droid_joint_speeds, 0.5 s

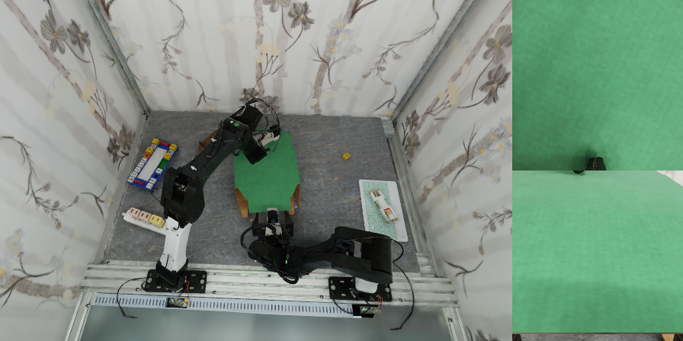R joints 79 103 37 26 69 37, 219 -8 79, 97 8 -25, 9 -99 5, 94. L joints -29 121 114 -59 13 27, 425 41 140, 22 -36 -91, -85 -53 0, 0. Camera -122 33 974, 50 2 -86, 4 -100 0

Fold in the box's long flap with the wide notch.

[-0.05, -0.37, 0.26, -0.58, -0.05, -0.08, 0.01, 0.00, 0.00, 0.00, 0.00, 0.00, 0.00, 1.00]
